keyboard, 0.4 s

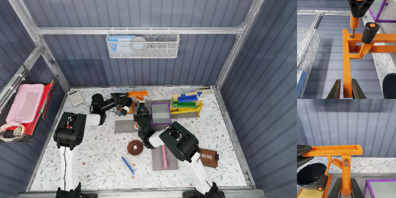R -43 777 578, -5 0 100, 100 1 5, 13. L -139 763 645, 83 0 55, 0 100 0, 16. Camera 925, -1 78 63, 100 1 0

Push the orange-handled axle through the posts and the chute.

R> r2 w4 x13 L> x1
